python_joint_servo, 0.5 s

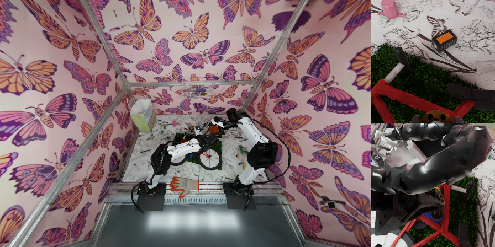R joints 7 102 94 -73 -60 -78, 331 -124 260, -1 88 -48, 100 1 1, 93. L joints -62 116 99 -53 -51 -65, 326 -24 179, 78 18 -59, 23 -97 0, 28. Camera -116 49 883, 64 1 -77, 0 -100 -2
right.servo_j([0.122, 1.773, 1.646, -1.266, -1.054, -1.365])
right.gripper.move(0.093)
left.servo_j([-1.083, 2.023, 1.719, -0.930, -0.890, -1.130])
left.gripper.move(0.028)

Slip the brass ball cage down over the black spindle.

left.servo_j([-1.082, 2.028, 1.692, -0.897, -0.884, -1.130])
left.gripper.move(0.000)
